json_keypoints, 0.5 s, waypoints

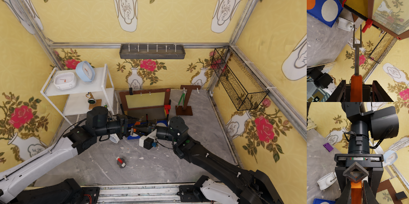R 214 6 286, 17 99 -2, 58 -8 81, 16. L 259 9 259, 36 -85 -37, 58 -10 81, 43. Camera -63 -63 801, 65 -2 -76, -2 -100 1
{"right": {"points": [194.2, -112.5, 289.0, 203.8, 7.3, 272.0, 224.9, 4.3, 301.0]}, "left": {"points": [215.3, 111.6, 304.0, 277.2, 5.8, 284.9, 240.3, 12.3, 233.8]}}

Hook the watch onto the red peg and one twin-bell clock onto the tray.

{"right": {"points": [194.0, -112.2, 288.9, 208.6, 6.9, 278.3, 220.3, 5.2, 294.5]}, "left": {"points": [209.9, 114.8, 304.9, 273.5, 9.7, 286.3, 235.9, 16.0, 234.2]}}
